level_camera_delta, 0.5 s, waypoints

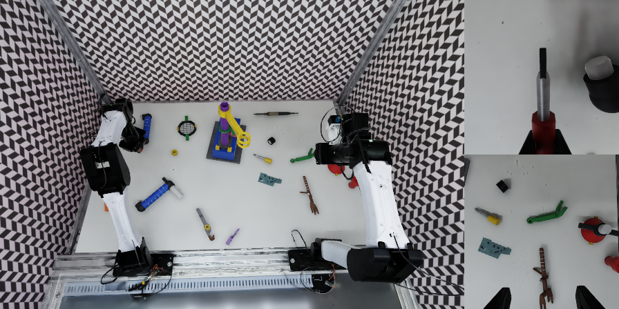R 324 698 400, -2 88 47, 100 0 5, 59. L -373 891 524, 1 100 -1, 41 0 91, 15. Camera 943, 2 87 49, 100 -2 0

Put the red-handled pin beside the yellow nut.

R500500500500500500501 L680506451502525502485
